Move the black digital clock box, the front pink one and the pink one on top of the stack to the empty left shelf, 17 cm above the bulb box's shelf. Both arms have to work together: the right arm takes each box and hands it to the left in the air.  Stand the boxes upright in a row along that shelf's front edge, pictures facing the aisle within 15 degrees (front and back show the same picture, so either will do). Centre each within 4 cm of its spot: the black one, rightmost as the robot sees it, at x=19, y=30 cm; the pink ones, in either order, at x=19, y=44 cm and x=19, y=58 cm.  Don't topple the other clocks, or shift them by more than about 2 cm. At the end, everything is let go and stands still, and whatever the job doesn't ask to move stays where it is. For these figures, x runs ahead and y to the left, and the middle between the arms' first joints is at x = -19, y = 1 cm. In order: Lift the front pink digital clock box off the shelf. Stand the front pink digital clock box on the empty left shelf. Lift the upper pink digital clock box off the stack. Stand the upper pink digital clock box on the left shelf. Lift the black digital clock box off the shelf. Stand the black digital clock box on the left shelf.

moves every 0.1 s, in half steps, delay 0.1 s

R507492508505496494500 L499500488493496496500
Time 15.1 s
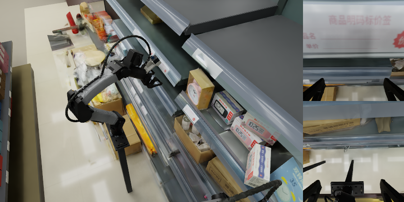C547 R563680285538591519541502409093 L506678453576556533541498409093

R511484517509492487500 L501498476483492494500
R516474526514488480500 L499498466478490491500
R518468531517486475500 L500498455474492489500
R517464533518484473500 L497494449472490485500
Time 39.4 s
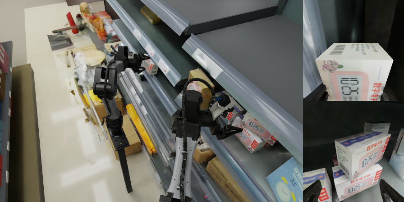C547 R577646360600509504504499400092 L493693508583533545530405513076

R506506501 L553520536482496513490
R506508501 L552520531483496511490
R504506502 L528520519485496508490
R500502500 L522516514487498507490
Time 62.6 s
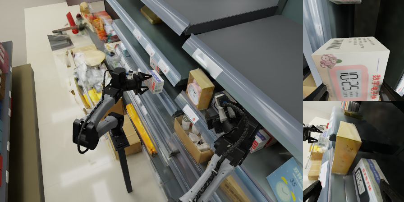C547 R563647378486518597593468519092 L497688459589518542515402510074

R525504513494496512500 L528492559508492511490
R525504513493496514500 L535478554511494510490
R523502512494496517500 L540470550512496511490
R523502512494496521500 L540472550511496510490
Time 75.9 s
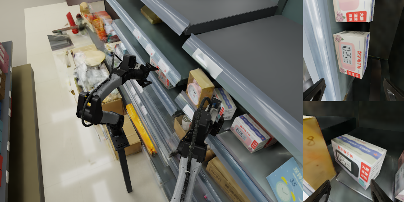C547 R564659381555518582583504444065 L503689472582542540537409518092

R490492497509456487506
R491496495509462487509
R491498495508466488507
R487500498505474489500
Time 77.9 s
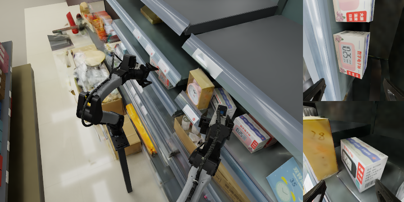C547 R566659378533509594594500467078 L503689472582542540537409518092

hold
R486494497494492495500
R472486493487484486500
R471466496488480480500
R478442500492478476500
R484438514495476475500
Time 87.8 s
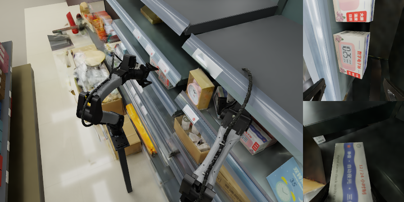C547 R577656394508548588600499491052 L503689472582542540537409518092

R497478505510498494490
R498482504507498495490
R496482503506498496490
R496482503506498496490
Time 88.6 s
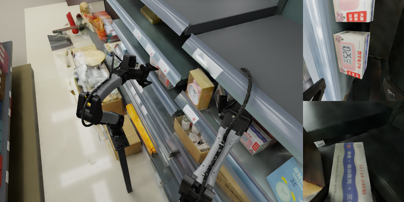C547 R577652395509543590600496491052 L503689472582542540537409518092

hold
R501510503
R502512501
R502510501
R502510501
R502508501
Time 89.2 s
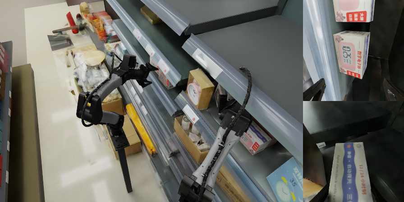C547 R577651395509542590600496492052 L503689472582542540537409518092

R502508501
R501508503
R501508503
R502508501
R502508501
R502508501
R501506503
R501506503
R501506503
R504504502
R504502502
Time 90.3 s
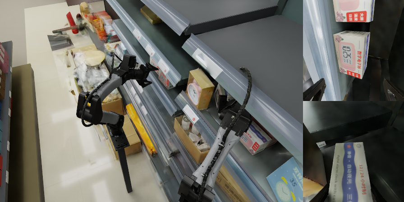C547 R577652395509543590600497492052 L503689472582542540537409518092

R509492509506502496490 L502506483
R512480515511506492490 L504512466497500496500
R516476517514506489490 L505514446
R520476517517508489490 L510510437498504495500
R517474515518510487490 L511504434499504493500
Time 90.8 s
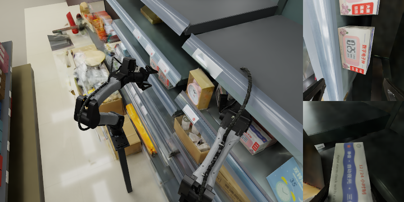C547 R578651396510540591599495491052 L503691467582541540537409519092

R512462511520510483490 L510506431498504495500
R507438504525510481490 L512502423498506495500
R503422499529510479490 L513496421499506493500
R502420496529512479490 L512490419500508491500
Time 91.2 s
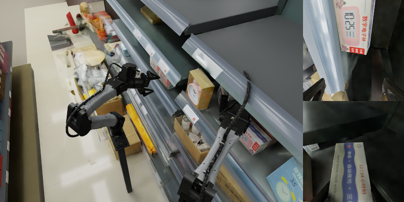C547 R581655399514537592599494488052 L505690454586536535533407514092

R503422495530512477490 L512484419501508489500
R503424495529512479490 L512484423501510489500
R504426493529512479490 L512480428501510489500
R503426490527514478490 L511476434500508487500
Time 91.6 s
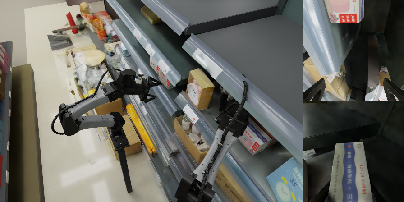C547 R583653401519530594598489483052 L508686437592529525528404508092

R502426487527514478490 L512472437500508487500
R498426486527516478490 L511466438501508485500
R497426483529516479490 L511458443502506483500
R497428480526518480490 L512450441502506479500
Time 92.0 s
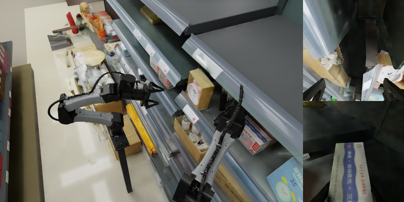C547 R584652401525523594596485478052 L511683423596525513525403505092

R497428476526518480490 L512440441501506476500
R496428473526520480490 L514434438499506475500
R493428470525520481490 L515432436497506476500
R490428466523522482490 L515430427497508476500
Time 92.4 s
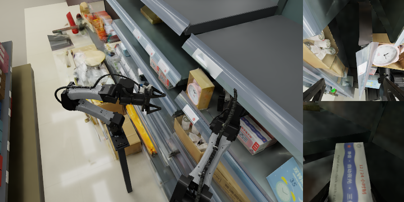C547 R583651400531517593594482472052 L513679410598518501518402501092

R488426462523522482490 L513424421495510475500
R483428458523522485490 L509426417492510476500
R483432455523522485490 L506428413491512478500
R483436455522522487490 L504434417492510480500
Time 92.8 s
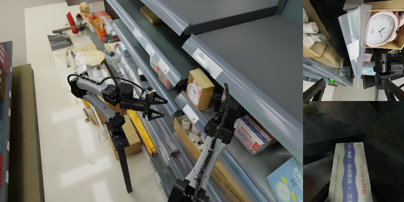C547 R581649398538513592591479465052 L515673393599511489511401499092

R484438456522520489490 L502436422494510481500
R485442454521520490490 L500442430495508484500
R485448454522520491490 L498444434495508484500
R484452452522520493490 L497450440496506487500
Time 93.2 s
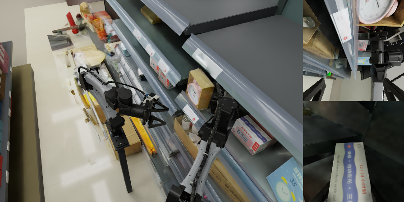C547 R578648394544509589588478459052 L515668379598506480506400499092

R483454451521518495490 L494454445497506487500
R483452446522518496490 L495462453498506490500
R482450443521518498490 L494466459497506492500
R479454440521516499490 L497470476497504492500
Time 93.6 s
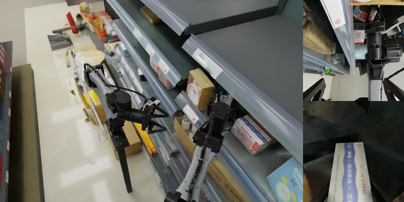C547 R575650390549508587586479453052 L515666370597504475503400498092

R476456438520516501490 L496472487498502495500
R472462436519514503490 L497474496498500495500
R468466434516514504490 L497476496
R466472435512512506490 L495478497
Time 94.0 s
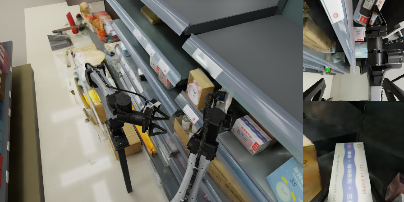C547 R571649383552506585584483449052 L515666367597504475503400498092

R465482433507512508490 L495478497
R456502428497512514490 L497482496
R449524424486512520490 L498488499
R428532421478508525490 L500496500
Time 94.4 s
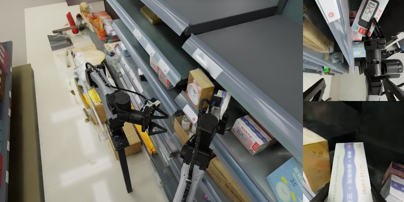C547 R564648375554508584584488447052 L514663367597502474502400498092

R413538420472504528490
R400536424469500529490
R397528429469498529490
R407514441473496527490
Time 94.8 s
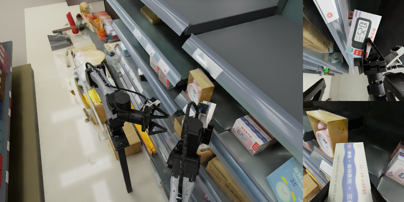C547 R547653366547527584588492453052 L514663367597502474501400498092

R419508447477498522490
R441514457481500520490
R456520466483502516490
R480522478486504511490
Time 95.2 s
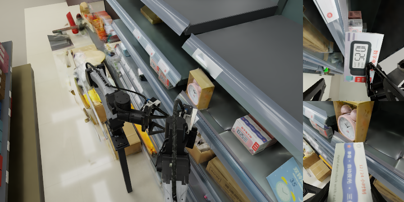C547 R531655362536542583592498462052 L514663367597502474501400498092

R490518488488506505490
R501508494495508502490
R505498494498508499490
R509488491504508497490
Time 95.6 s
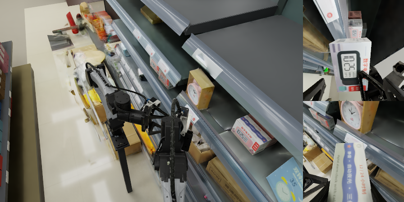C547 R528660361532550580593500463052 L514663367597502474501400498092

R511484492505508496490
R511482492505508496490
R511482492505508496490
R510482494504506497490
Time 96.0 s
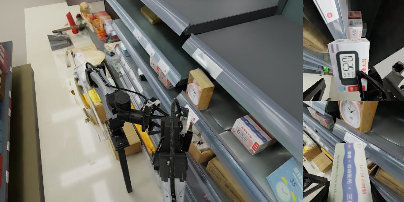C547 R528660360533551580592500462052 L514663367597502474501400498092

R507486495504504497490
R504492497
hold
hold
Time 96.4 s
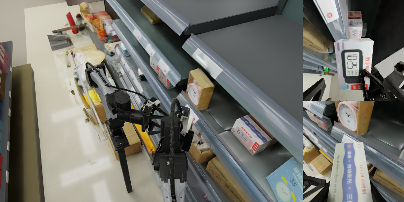C547 R529658360536549579591499459052 L514663367597502474501400498092

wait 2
R488500501502496501490
R479500502502492501490
R469500504502488501490
R466500505500488500490
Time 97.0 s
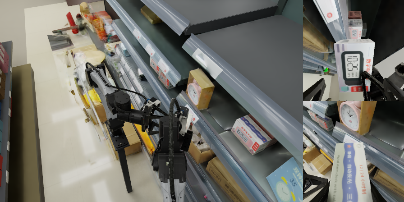C547 R527658360534549580592499461052 L514663367597502474501400498092

R463502506500488500490
R466502505500488500490
R478502504500492500490
R483502503500494500490
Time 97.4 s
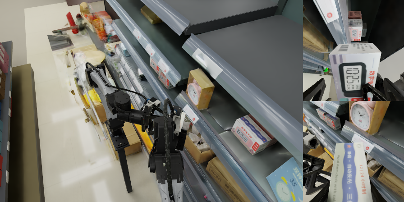C547 R522658360529549582595499467052 L514663367597502474501400498092

R483502503500494500490
R480504503500494500490
R483502503500494500490
R483502503500494500490
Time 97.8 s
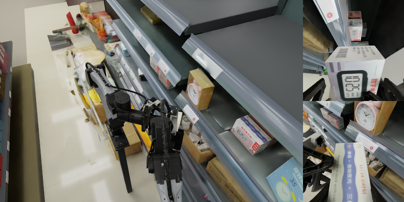C547 R519658361526549583596499471052 L514663367597502474501400498092

R487502503
R492502503
R496502503
hold
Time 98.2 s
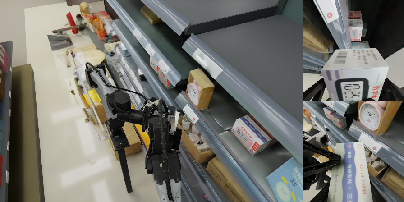C547 R517658361524549584596499473052 L514663367597502474501400498092

hold
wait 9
L500500500500500500465
L500500500500500500465
L500500500500500500481
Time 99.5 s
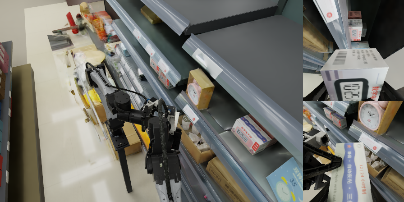C547 R517658361524549584596499473052 L514663367597501474501400499075

L500504500502500501487
L500502500502500501487
L500502500502500501487
R500500500502500501540
R500500500502500501540
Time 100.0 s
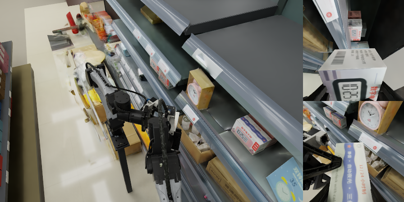C547 R517658361524548584596499473058 L514663367597501474501400499072

R500504500497498501529
R497510496 L498494499
R495510497495496502500 L499494497
R495508497496496500500 L499492497
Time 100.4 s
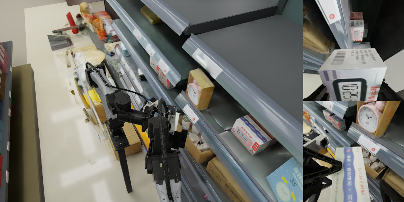C547 R517657361526547585596499471092 L515664367597503475502400497072

R496508498 L499492497
R499508497 L498492499
R497502487 L498492499
R497498480 L498492499
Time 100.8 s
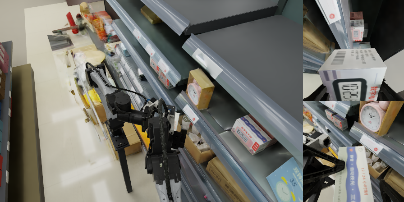C547 R516657361523547585596500473092 L515664367597503475502400497072

R494488463 L498494499
R492476446 L500494500
R492462428 L496506521497498501490
R495456417500506500500 L492522541498498504490
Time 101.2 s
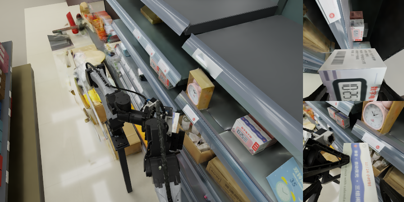C547 R513656358521548585597500476092 L515664367597503475502400497072

R499464423498508499500 L490534569499494506490
R505478433495510497500 L488546586499492511490
R511496452491510495500 L492544568499492511490
R514506469491510495500 L492550563499492511490
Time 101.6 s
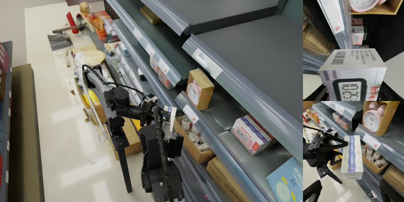C547 R510648348519546587597502477092 L512665377597502477502400500072

R517510480494510495500 L491554565499492511490
R514506485496508495500 L492558568500490513490
R513502488497508496500 L487554574498488513490
R513502488497506496500 L483550572495490511490
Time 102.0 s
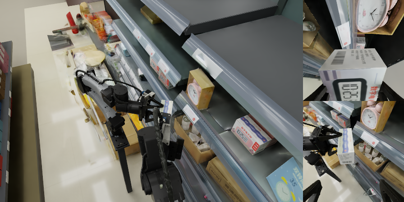C547 R511649347521548585597501476092 L510669389598503483503400502072

R510502489497506496500 L486550562496492512490
R509500491497504496500 L485552564495490511490
R506498492 L483550563495488511490
R505496496 L484546553493490510490
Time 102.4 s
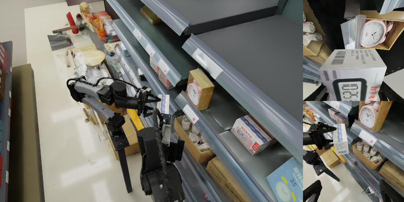C547 R512649345523549584597500474092 L508673401600504491504400506072

L484542557494486508490
L486540562492484507490
L491536554492486507490
L491532554490484506490
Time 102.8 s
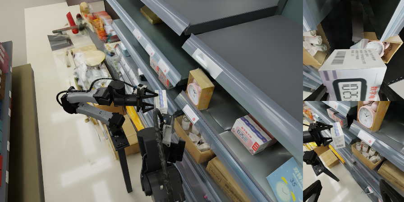C547 R512649345524549584596499473092 L505677414600505504505400509072

L490530551491484504490
L490528567492478503490
L490522580493472501490
L496516552493484501490
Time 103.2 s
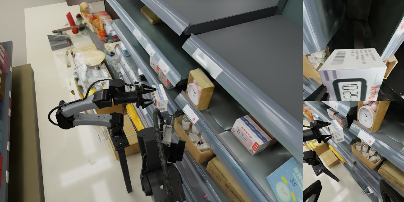C547 R512649345524549584596499473092 L503680426598507520504401512072

L507516544494486504490
L517520549495484506490
L520522557495480506490
L528520559496480507490
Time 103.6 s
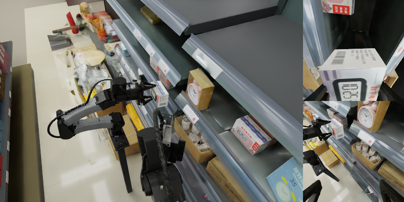C547 R512649345524549584596499473092 L503683435594511531507401515072

L535514545499488506490
L544508536501492507490
L545506534503492508490
L545498530504492506490
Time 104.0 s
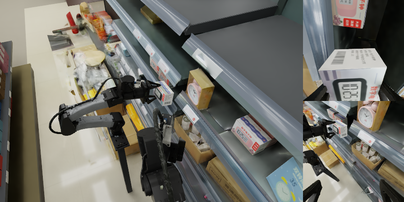C547 R512649345524549584596499473092 L509689441591521535515403519072

L544484527507492504490
L545474525508494502490
L543468526511492501490
L542472528511492501490
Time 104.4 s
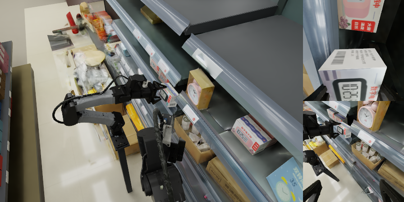C547 R512649345524549584596499473092 L517694444588531535525405520072

L540476527510492503490
L536478530510490503490
L536478530509490505490
L534480531509490505490
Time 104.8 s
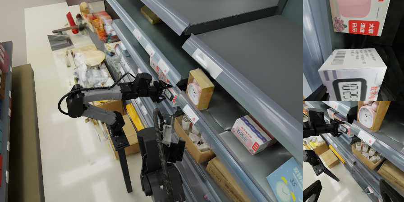C547 R512649345524549584596499473092 L524696447585537536532407520072

L532478530509490505490
L531480532509490505490
L532482530506490505490
L532484530506490505490
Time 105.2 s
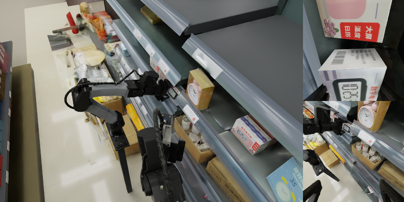C547 R512649345524549584596499473092 L529696450582542539537409519072

L528484528504490505490
L519486523505492503490
L511494519504492502490
L506500514504494500490
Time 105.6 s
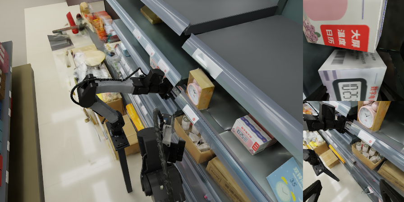C547 R512649345524549584596499473092 L534696452581544540539410519072

L504504513504494500490
L503510513504494500490
L499516511502494501490
L497522510502494501490
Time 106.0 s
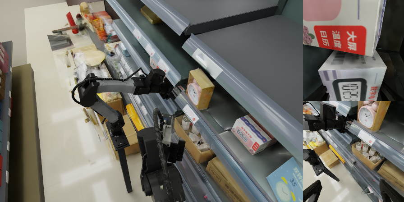C547 R512649345524549584596499473092 L535696453581543541539410518072

L495522509502494501490
L495522509501494503490
L494520508502494505490
L494520508502494505490
